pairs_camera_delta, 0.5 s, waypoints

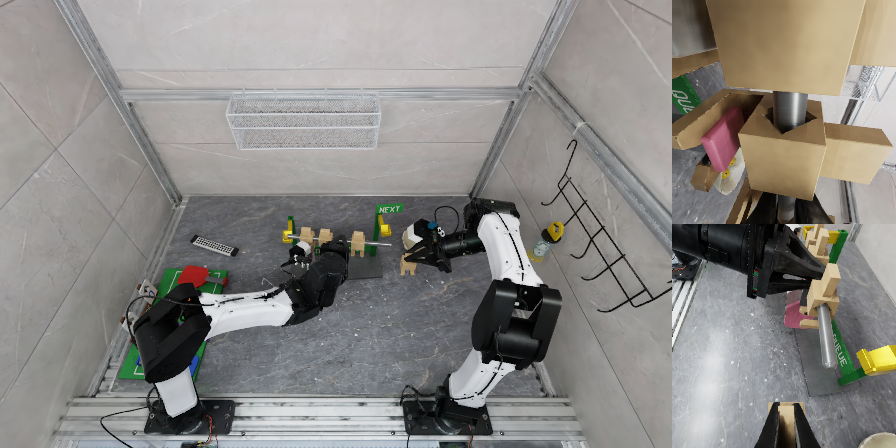R 184 81 786, -82 29 49, 6 -81 58, 9. L 14 46 834, 24 -61 75, -1 -78 -63, 12. Camera 890, 0 -64 -77

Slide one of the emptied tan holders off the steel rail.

R: position x=-68 y=+96 z=-1 rotation rx=-0.5 ry=-5.0 rz=-2.5 grip=-9 | L: position x=-2 y=-4 z=-4 rotation rx=+0.3 ry=+0.4 rz=-1.2 grip=-12
